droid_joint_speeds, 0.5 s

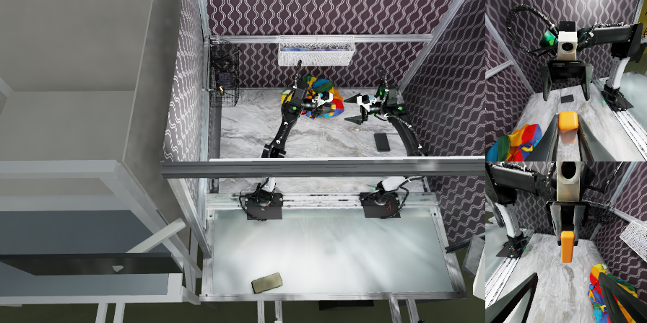R joints 14 85 92 -45 -65 -48, 303 -75 378, 11 96 -25, 98 -6 20, 87. L joints -24 91 94 -23 66 31, 304 0 395, -3 -99 -17, -98 6 -17, 22. Camera -588 419 1592, 46 0 -89, -1 -100 0

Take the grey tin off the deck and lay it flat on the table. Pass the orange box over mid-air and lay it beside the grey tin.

[0.02, 0.00, -0.02, 0.05, 0.01, 0.03, 0.13, 0.00, 0.00, 0.01, 0.00, 0.00, 0.00, 0.87]
